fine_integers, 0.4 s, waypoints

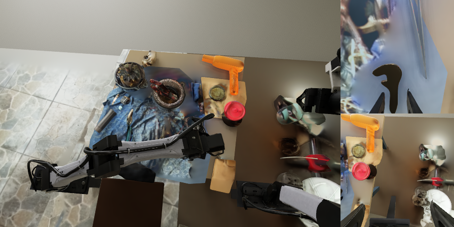R 276 -431 303, 44 1 -90, 2 -100 0, 89. L 170 -107 15, 21 -12 -97, -19 -98 8, 29. Camera -4 -24 858, 35 3 -94, 8 -100 0
27608,-43117,30317,-30539,-354,-7104,8905,17044,-10721,1513,30107,-2692,3403,2871

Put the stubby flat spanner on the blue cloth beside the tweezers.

26453,-36203,30292,-30533,32,-6808,6886,17182,-11071,4127,29936,-2642,3346,2992
